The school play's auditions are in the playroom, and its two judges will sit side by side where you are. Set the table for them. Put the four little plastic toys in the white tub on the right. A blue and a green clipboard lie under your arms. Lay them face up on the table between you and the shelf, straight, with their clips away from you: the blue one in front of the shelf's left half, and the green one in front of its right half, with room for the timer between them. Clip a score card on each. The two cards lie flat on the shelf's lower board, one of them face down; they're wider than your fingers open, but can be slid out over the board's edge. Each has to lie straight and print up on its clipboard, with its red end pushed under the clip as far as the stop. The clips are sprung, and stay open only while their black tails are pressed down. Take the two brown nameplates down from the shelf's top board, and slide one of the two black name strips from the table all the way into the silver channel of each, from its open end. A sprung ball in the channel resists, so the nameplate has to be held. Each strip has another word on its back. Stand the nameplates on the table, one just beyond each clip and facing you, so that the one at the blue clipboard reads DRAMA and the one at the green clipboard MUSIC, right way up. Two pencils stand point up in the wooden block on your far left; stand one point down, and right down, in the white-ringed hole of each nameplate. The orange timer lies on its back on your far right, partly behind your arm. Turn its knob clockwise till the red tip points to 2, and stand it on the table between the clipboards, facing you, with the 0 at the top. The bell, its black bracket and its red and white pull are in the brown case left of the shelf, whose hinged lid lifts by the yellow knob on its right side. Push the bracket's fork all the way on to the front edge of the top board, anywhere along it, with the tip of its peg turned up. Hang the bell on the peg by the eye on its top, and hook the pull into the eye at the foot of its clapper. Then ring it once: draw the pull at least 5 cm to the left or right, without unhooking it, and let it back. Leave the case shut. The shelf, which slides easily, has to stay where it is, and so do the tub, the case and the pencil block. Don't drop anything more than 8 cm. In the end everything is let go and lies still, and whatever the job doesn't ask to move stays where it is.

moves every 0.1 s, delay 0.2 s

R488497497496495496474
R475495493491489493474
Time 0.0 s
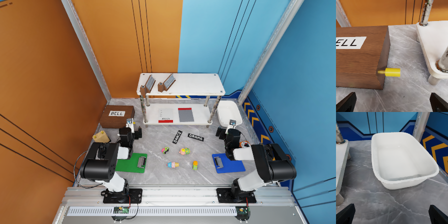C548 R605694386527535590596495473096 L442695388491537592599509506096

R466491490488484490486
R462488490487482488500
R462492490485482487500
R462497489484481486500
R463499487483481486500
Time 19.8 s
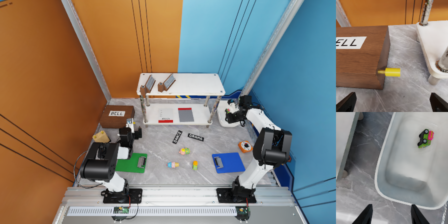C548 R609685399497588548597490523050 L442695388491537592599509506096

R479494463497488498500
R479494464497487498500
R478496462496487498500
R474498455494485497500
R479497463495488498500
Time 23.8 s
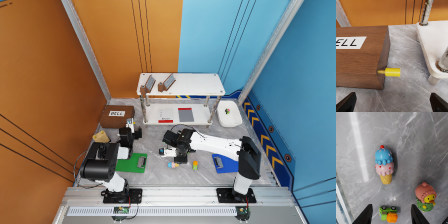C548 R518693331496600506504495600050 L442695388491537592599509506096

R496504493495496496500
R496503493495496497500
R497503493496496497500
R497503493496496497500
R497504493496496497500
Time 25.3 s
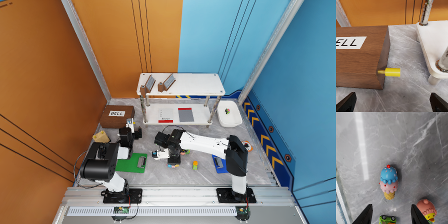C548 R511696329499600501497499600051 L442695388491537592599509506096

hold
hold
hold
R499511500500499501519
R498521499500499501519
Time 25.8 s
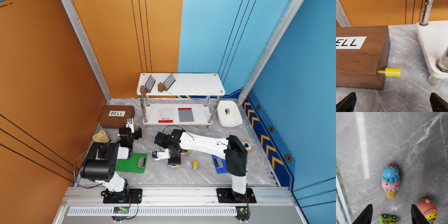C548 R512696329500600501496499600051 L442695388491537592599509506096

R499522499500499500510
R499525499
R498523499
R499523499
R499518499
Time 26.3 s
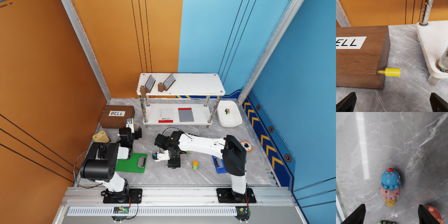C548 R512702329500600500496500600069 L442695388491537592599509506096

R498516500
R499515500
R500516499
R501516499
R501516499
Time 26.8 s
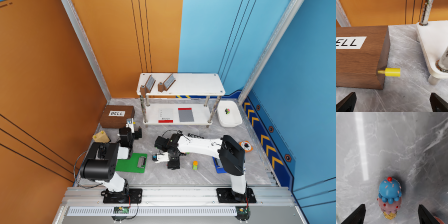C548 R511706329500600501496499600069 L442695388491537592599509506096

R501516499
R501513498
R501510498
R501507498
R502506498
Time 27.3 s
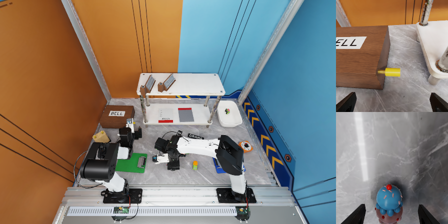C548 R511709329500600501496499600069 L442695388491537592599509506096

R503506498
R503505499
R501503500
hold
hold
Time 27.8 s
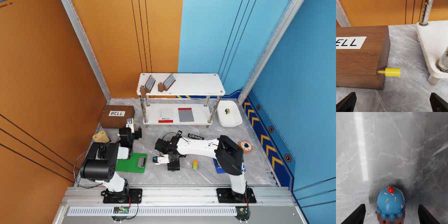C548 R511711329500600501495499600069 L442695388491537592599509506096

hold
hold
R501500500500500500460
R501500500500500500460
R501500500500500500460
